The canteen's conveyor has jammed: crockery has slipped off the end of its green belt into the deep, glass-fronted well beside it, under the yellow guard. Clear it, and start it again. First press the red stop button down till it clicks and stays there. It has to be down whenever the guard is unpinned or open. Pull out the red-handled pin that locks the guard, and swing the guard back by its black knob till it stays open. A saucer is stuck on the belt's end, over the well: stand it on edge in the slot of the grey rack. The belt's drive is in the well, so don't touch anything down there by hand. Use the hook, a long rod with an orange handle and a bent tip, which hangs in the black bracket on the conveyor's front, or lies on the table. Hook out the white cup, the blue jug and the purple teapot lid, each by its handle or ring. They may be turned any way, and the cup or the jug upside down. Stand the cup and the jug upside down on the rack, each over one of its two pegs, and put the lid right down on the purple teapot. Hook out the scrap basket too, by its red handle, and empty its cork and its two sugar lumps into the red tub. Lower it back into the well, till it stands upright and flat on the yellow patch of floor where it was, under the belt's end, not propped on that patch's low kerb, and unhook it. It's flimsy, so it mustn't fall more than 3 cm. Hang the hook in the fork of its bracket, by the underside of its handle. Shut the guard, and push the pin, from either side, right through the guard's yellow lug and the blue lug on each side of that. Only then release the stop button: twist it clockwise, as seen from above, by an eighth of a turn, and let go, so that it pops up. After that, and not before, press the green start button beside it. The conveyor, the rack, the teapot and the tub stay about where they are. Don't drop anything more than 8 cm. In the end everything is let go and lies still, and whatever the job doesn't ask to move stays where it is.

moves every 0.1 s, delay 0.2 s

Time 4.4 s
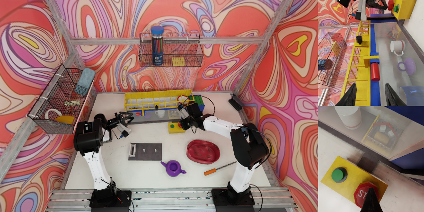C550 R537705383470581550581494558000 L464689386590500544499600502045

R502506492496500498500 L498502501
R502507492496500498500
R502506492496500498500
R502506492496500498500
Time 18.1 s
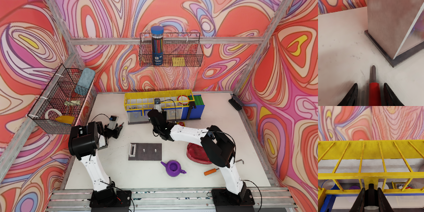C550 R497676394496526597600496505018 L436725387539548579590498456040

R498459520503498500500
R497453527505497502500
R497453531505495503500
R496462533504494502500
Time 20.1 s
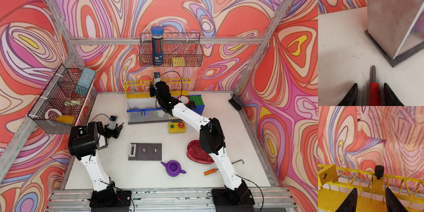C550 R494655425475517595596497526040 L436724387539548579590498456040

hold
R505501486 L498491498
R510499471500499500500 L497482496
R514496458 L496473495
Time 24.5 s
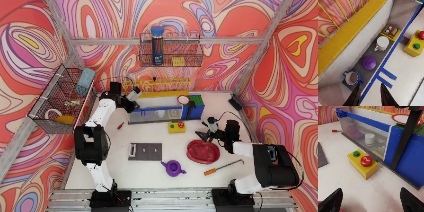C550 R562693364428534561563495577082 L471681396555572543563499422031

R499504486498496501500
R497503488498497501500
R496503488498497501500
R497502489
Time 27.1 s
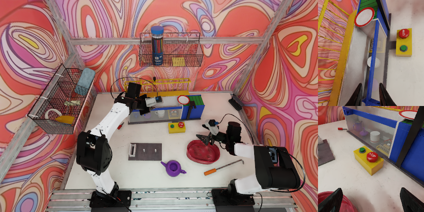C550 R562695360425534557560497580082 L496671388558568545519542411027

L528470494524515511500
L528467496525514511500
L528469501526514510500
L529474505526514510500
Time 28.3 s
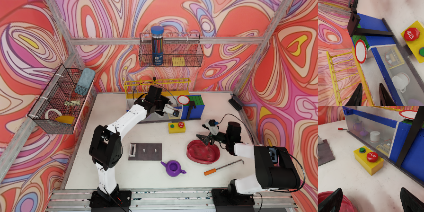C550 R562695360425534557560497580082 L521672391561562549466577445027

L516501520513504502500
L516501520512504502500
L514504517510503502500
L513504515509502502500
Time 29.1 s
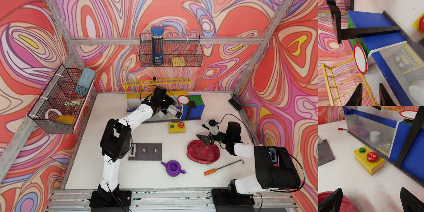C550 R562695360425534557560497580082 L529681401563558552456581462027

L510501511506501501500
L509500509505500500500
L507499506504500500500
L506497504504499500500
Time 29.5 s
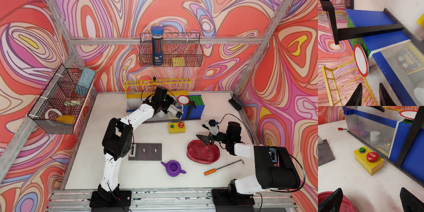C550 R562695360425534557560497580082 L531682403563557552454582466027

L506497504503499500500
L506497504503499499500
L505497504503499499500
L504498504
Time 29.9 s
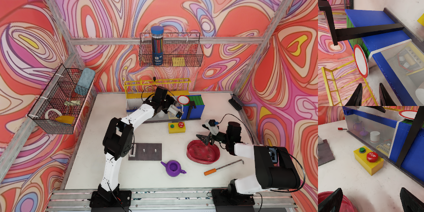C550 R562695360425534557560497580082 L531682403563557553454582467027

L503499503
L501500502
hold
hold
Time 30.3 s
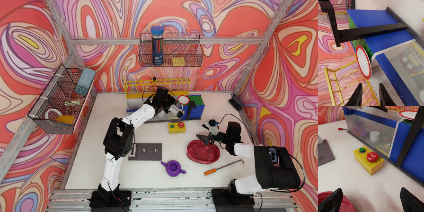C550 R562695360425534557560497580082 L532681404564555554454583469027

hold
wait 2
L504504504
L508507508
L511511511
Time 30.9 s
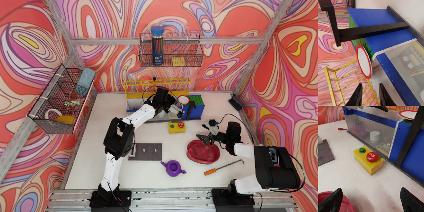C550 R562695360425534557560497580082 L532681404563555555455584469027

L512514511
L512515510499500501495
L513512511499500501495
L508508507
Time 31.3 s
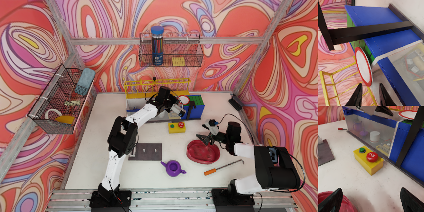C550 R562695360425534557560497580082 L536684408564555555455584469026

L503505502
L499505498498500501495
L499504498498500501495
L499504498498500501492
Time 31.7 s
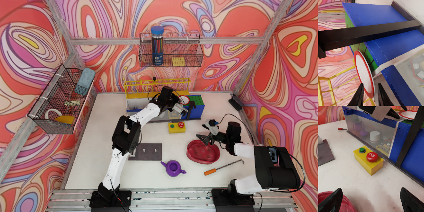C550 R562695360425534557560497580082 L539686411564554555455584470021

L499504498498500501492
L499503498499500501493
L499502498499500500495
L499502499499500500495
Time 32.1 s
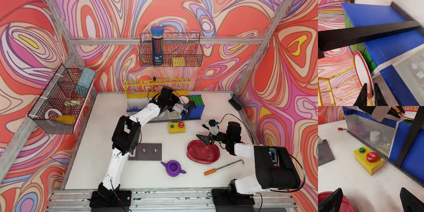C550 R562695360425534557560497580082 L539686411563555555455584469011

L500501499500500500495
L499502499499500500495
L499504498499500501495
L498506497
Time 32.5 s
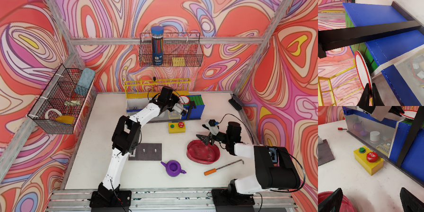C550 R562695360425534557560497580082 L539686411564554555455584470005

L498506497
L494495495498500502506
L491484495
L484474489496497500500
L480464484494494497500
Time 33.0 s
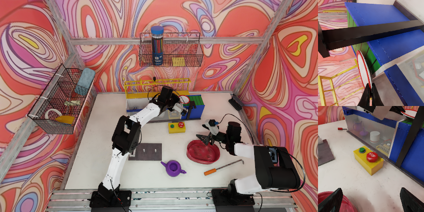C550 R562695360425534557560497580082 L539685411564553555456585470004

L473465476491489492500
L469466474491484488500
L467465475491481485500
L468463479492479483500
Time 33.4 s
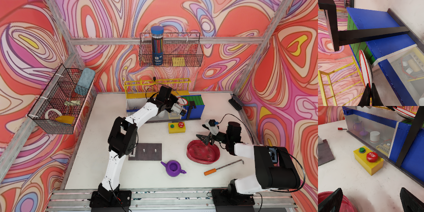C550 R562695360425534557560497580082 L535683406562559552456581461004

L469461483494477481500
L469460484494477480500
L470463484495477480500
L470466484495477480500
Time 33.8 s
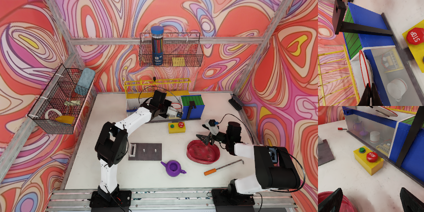C550 R562695360425534557560497580082 L523682393556563553474575439004

L470473483495476480500
L471478483495476480500
L471482484495476480500
L471483484495477480500
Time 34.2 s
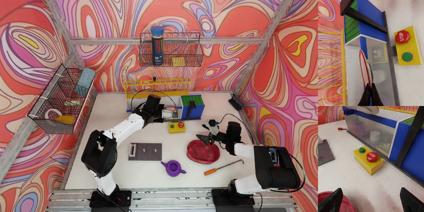C550 R562695360425534557560497580082 L515680385552564556495568427004

L471483485495477480500
L471483484495477480500
L471483484496476480500
L471486483495476480500
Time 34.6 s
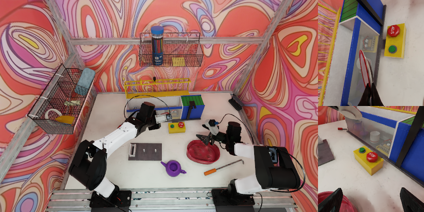C550 R562695360425534557560497580082 L504684374547566558523554419004

L471488483495477481500
L471489483494477481500
L471492481493477482500
L470494480492477482500
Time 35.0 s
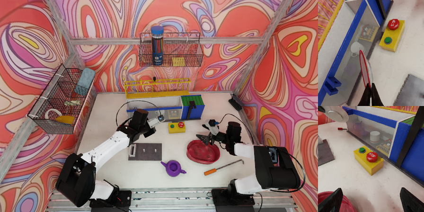C550 R562695360425534557560497580082 L495686366543567560545542421004

L470497479492477482500
L470498478491477483500
L471499477491478483500
L471500477491478483500
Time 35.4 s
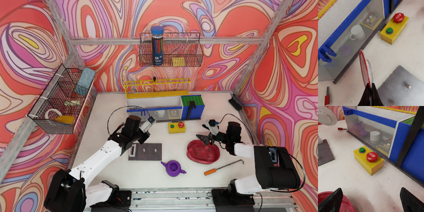C550 R562695360425534557560497580082 L485688356539569561569522431004

L470502477491478483500
L472503476490479483500
L476503477490481484500
L480502479492484486500
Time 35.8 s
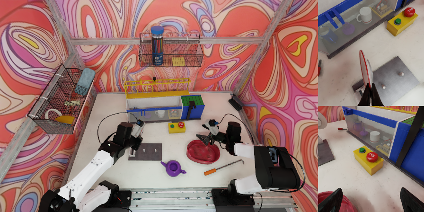C550 R562695360425534557560497580082 L475691347535572560585503447004

L484501482494487487500
L491499489497492491500
L493498492498494492500
L495497495499495493500
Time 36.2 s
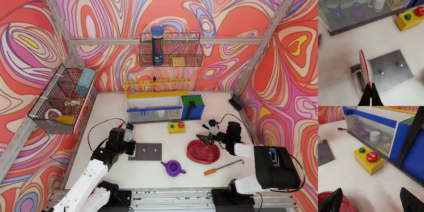C550 R562695360425534557560497580082 L468694340532575558593488464004

L494497495500495493500
L495496496501496494500
L496496497502496495500
L496496498502496495500
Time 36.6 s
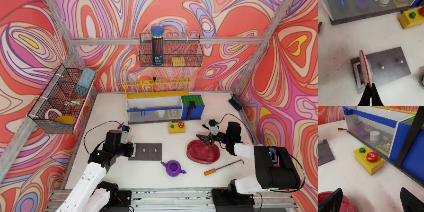C550 R562695360425534557560497580082 L465695336532577556594481471004

L496496498502496495500
L495495499502497495500
L498494501503499496500
L500494503504500497500
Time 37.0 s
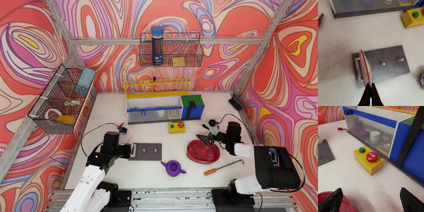C550 R562695360425534557560497580082 L463696334532577555595478476004

L502493504505501498500
L502493505506501498500
L502493505506501499500
L502492506506501499500
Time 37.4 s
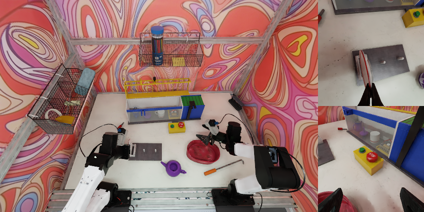C550 R562695360425534557560497580082 L463696333532578554595475479004

L501492507506501499500
L501493506505500499500
L501495505503500499500
L501497503
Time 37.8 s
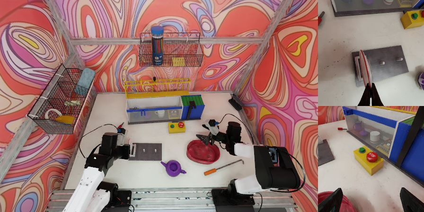C550 R562695360425534557560497580082 L463695333533576555594475478004

hold
hold
hold
hold
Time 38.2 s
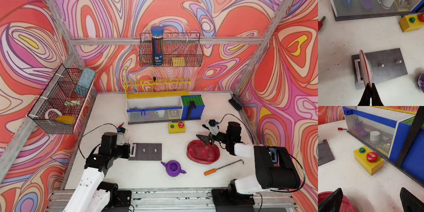C550 R562695360425534557560497580082 L463694334534575557594475477004

L500507500
L500513501
L500519500
L500521500
L501518502
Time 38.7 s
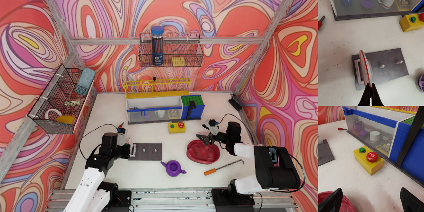C550 R562695360425534557560497580082 L463696335534574558594475477004

L501515503
L501510503
L501509503
L501508502
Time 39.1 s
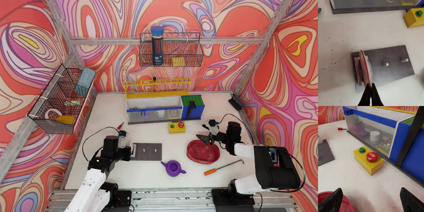C550 R562695360425534557560497580082 L463702334534575557594475477004

L501510501
L500509500
L500510500
L500510500
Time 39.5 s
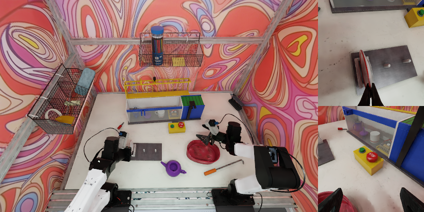C550 R562695360425534557560497580082 L463705335534574558594475477004

L500508500
L500505500
L501503501
L501503500
